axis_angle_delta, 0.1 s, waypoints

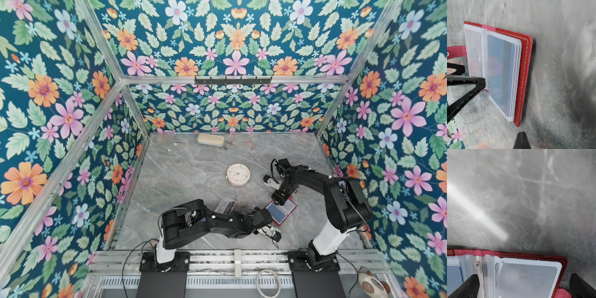R 277 -229 24, 0 1 -100, 74 -67 -1, 82. L 176 -121 39, 46 -53 -71, -55 45 -70, 0. Camera -110 62 911, 62 0 -78, 0 -100 0

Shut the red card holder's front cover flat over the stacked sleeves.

right position: -0.1 0.0 0.5; rotation: -0.10 -0.94 -0.32 0.5; gripper: 8.2
left position: 0.0 -0.1 0.0; rotation: 0.01 -0.99 0.11 0.1
